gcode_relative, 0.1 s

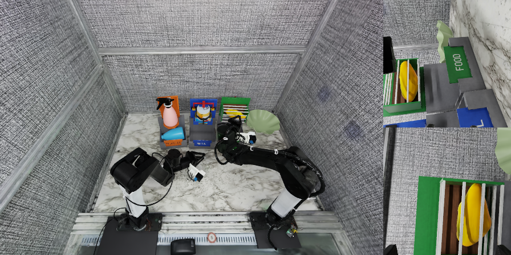R 407 -177 244, 85 -53 -4, -8 -5 -100, 79. L 289 8 111, 45 -87 -19, -5 19 -98, 28. Camera -156 56 856, 66 1 -75, -1 -100 -2

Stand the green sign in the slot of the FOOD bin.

T1 G91 G1 X-5.8 Y-6.1 Z5.6 A-0.7 B0.7 C0.9 S79.4
T2 G91 G1 X-0.3 Y-0.5 Z0.2 A0.0 B-0.1 C-0.1 S28.3
